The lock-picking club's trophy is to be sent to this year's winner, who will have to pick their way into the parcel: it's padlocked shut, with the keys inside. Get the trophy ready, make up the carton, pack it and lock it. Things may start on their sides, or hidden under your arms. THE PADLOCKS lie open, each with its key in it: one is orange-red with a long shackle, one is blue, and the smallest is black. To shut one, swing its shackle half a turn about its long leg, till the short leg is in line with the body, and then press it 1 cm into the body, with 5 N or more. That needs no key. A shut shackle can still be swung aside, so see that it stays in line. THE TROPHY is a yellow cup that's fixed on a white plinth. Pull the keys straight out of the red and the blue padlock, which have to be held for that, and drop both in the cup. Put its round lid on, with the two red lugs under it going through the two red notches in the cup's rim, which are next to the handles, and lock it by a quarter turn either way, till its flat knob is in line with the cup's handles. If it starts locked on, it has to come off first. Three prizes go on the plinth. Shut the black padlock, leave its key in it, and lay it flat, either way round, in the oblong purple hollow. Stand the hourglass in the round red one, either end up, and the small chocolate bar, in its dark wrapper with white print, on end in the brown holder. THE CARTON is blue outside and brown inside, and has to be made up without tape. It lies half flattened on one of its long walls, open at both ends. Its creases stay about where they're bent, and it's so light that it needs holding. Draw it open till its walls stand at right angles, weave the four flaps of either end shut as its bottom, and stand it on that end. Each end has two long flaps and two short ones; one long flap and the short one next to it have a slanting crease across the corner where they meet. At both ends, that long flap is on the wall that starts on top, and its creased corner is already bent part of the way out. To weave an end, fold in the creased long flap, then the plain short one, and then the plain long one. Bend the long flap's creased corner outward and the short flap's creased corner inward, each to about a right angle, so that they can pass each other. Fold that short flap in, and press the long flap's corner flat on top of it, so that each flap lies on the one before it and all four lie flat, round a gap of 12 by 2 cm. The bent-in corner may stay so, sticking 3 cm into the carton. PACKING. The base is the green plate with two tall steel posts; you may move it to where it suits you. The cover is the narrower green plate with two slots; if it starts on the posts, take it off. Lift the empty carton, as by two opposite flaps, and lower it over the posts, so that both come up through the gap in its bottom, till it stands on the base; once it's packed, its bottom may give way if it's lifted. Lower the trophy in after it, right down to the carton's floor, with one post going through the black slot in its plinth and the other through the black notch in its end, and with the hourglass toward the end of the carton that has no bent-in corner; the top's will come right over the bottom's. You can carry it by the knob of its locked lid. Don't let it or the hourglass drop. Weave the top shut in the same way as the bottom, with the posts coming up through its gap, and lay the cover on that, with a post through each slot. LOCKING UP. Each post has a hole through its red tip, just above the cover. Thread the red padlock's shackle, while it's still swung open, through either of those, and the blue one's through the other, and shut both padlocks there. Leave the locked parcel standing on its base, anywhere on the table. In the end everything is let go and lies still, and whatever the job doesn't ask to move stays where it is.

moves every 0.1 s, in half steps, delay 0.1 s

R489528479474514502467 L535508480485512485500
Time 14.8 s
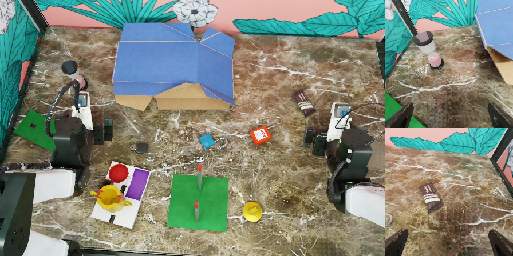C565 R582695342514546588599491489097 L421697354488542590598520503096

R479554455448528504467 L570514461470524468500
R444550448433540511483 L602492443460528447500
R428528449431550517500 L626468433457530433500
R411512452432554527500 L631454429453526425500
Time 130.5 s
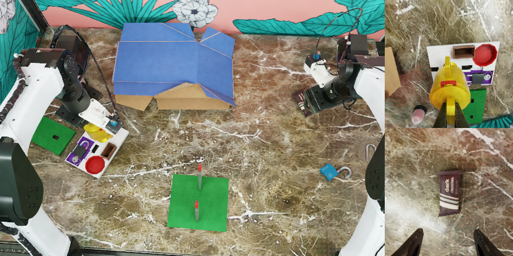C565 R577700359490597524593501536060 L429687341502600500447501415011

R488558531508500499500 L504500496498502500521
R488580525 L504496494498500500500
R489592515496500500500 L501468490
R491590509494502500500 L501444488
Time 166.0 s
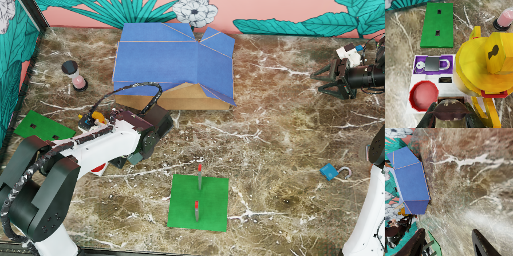C565 R579697375425561526558579479056 L434702331436569533544499590035

L500498496
L500498496
L500498496
L500500496
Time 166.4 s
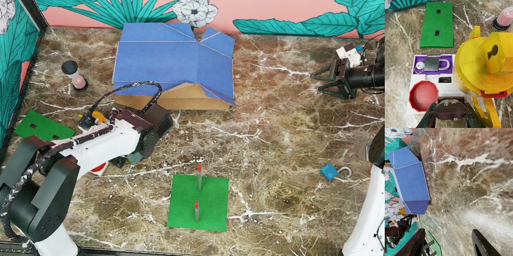C565 R579697375425561526558579479056 L434702331436570533545499589035

L498500496
L498500496
L498500496
L502514494494496498490
L503528490492492499490
L501528486490492499514
L495526480488492503508
L506500468486496503505
L521470462490498503500
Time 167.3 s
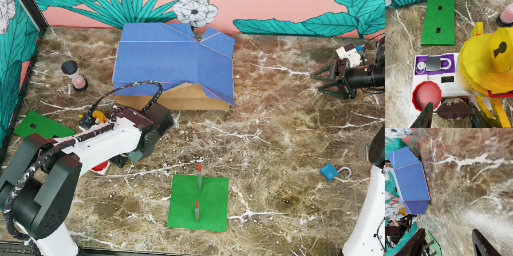C565 R579697375425561526558579479056 L435702331436571530543501590044

L525440460490498505529
L524414466494500506530
L506384494504500504516
L491366519510502503500
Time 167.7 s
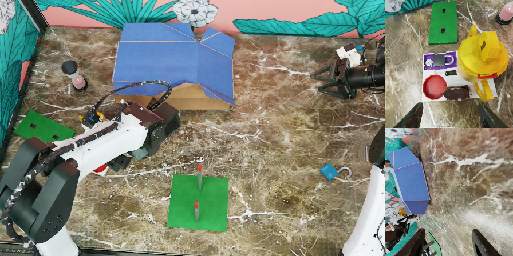C565 R579697375425561526558579479056 L439694327436572527544507589071

L481368545512508501500
L470380566510512499500
L468398590510520497500
L473408608511526491500
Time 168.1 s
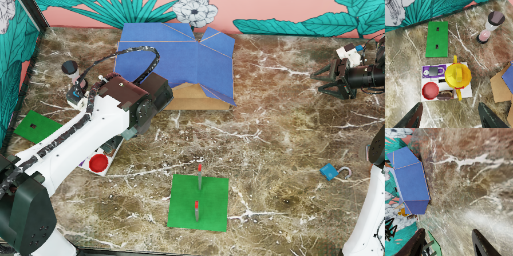C565 R579697375425561526558579479056 L437674335440574532546499589071

L473422628513534491500
L474434642513538489500
L468452655516544493500
L467466665516548495500
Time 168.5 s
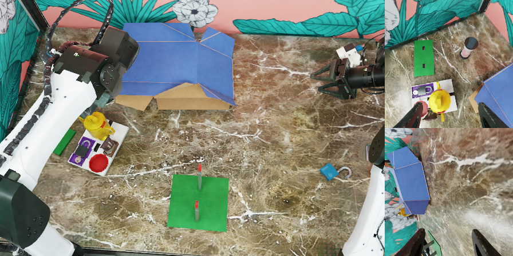C565 R579697375425561526558579479056 L428661351448575540556494583071

L465500665516548499500
L465520667516546499500
L470556644514540501500
L473582628514536503500
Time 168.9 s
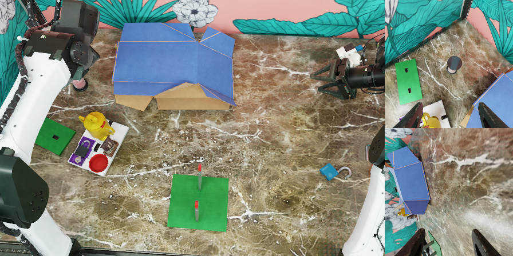C565 R579697375425561526558579479056 L417664370457577548569495572071

L482592593514526505500
L489598567513516507500
L497562550514510505500
L503526542516504503500
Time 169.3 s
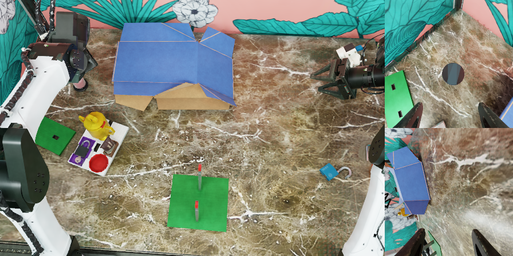C565 R579697375425561526558579479056 L412681377460578548578501563071

L502500532514500501500
L499500518508498503500
L499500516508496501500
L499500518508496501500
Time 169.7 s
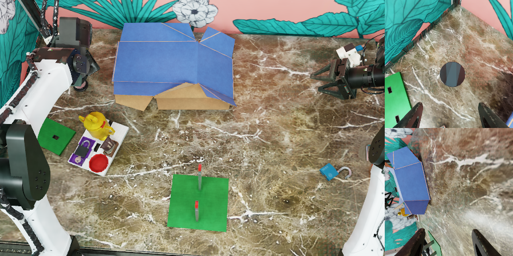C565 R579697375425561526558579479056 L412683377461578548579502561071

L499498520510496501500
L500498522512496501500
L500496524512496501500
L500496524512496501500
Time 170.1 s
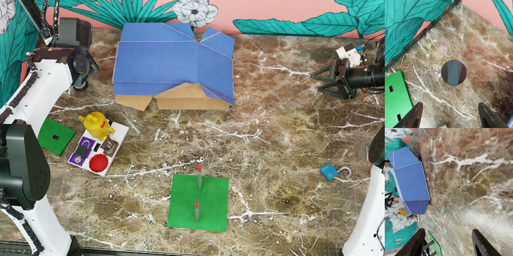C565 R579697375425561526558579479056 L412684377460579547579503561071

L500496524512496501500
L500496524512496501500
L500496524512496501500
L500496524512496501500
L500496522512496501500
L499494516510496501500
L499492510508498501500
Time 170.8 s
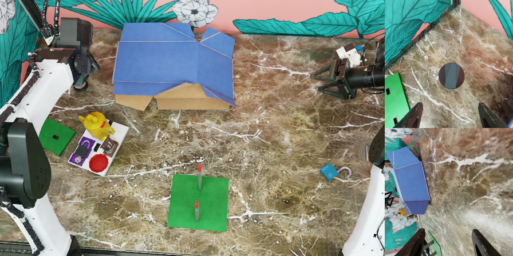C565 R579697375425561526558579479056 L412684379460577549579502562071

L500494506
L500496504
hold
hold
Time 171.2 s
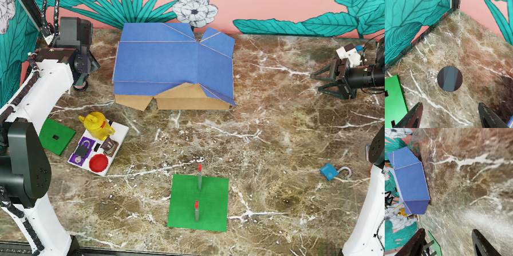C565 R579697375425561526558579479056 L412684380460576550579501562071

hold
hold
hold
hold
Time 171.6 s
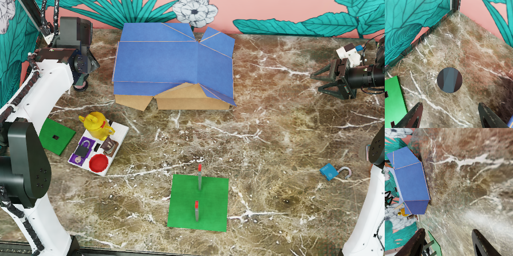C565 R579697375425561526558579479056 L411683380459576551578500562071

hold
hold
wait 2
L500492526508502497500
L498486552518504493500
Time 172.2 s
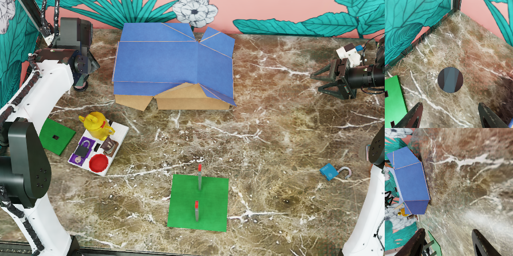C565 R579697375425561526558579479056 L411684380459576551578500562071

L490504563518504495500
L480522565514504495500
L478536554506504496500
L481536547502506496500
